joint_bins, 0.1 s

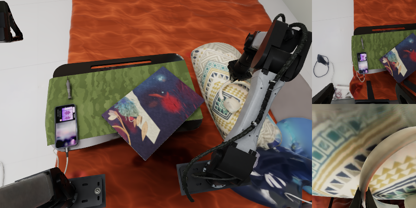R joints -32 155 110 -44 2 49, 404 -469 -15, 0 -3 -100, -99 -16 1, 8. L joints 13 76 97 -84 7 12, 272 254 434, 46 -1 -89, -1 -100 0, 93. Camera -23 7 706, 42 -12 -90, -14 -99 7

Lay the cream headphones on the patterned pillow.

128 129 128 128 128 128 0 128 128 128 128 128 128 255
